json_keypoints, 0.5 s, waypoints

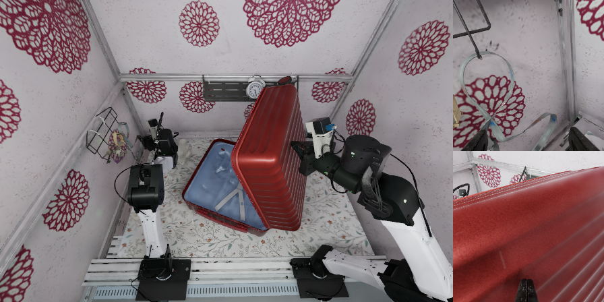R 239 -137 487, 84 48 -26, 51 -86 2, 0. L 540 455 235, 56 83 -1, 81 -55 -21, 70. Camera -128 71 891, 65 -2 -76, -1 -100 1
{"right": {"points": [139.2, -194.8, 518.1, 234.4, -128.0, 487.0, 244.6, -145.2, 487.4]}, "left": {"points": [473.4, 355.9, 236.5, 576.8, 430.7, 226.1, 504.1, 480.0, 244.8]}}

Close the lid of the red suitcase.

{"right": {"points": [204.4, -79.2, 487.8, 285.4, -6.1, 436.9, 297.5, -22.1, 437.1]}, "left": {"points": [443.0, 339.8, 284.6, 556.5, 405.0, 265.0, 464.9, 469.0, 266.5]}}
